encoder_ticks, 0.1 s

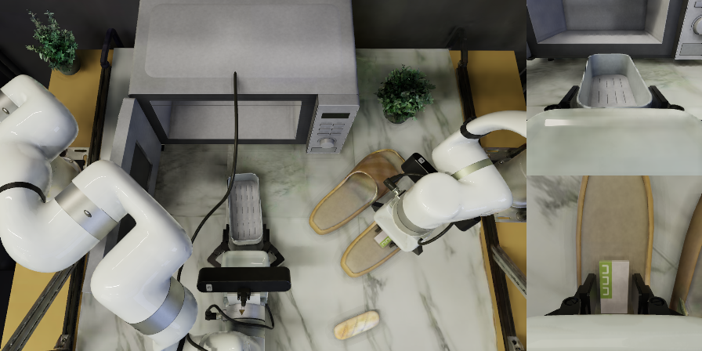R joints 23 -6 -24 0 29 163, -130 -221 38, 0 0 -100, 77 63 0, 37. L joints -42 61 -101 50 107 -150, -118 90 37, 99 1 -17, 1 -100 0, 73. Camera -321 50 972, 33 0 -94, 0 -100 0
2314,1981,1778,2053,2377,3905,37,1575,2741,896,2620,3268,336,73

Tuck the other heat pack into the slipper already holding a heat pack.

2319,2003,1752,2053,2380,3913,37,1575,2741,896,2620,3268,336,49
